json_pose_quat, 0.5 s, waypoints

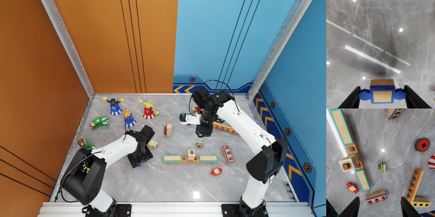R 317 -120 197, 11 6 -99, 97 -23 10, 62. L 225 173 41, 3 -1 -100, 51 -86 3, 63. Camera -122 63 883, 64 0 -77, 0 -100 0
{"right": {"position": [0.317, -0.120, 0.197], "rotation": [0.011, 0.780, 0.622, 0.063], "gripper": 0.062}, "left": {"position": [0.225, 0.173, 0.041], "rotation": [0.011, 0.964, 0.264, 0.015], "gripper": 0.063}}

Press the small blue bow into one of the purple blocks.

{"left": {"position": [0.221, 0.176, 0.032], "rotation": [0.003, 0.965, 0.261, 0.013], "gripper": 0.022}}
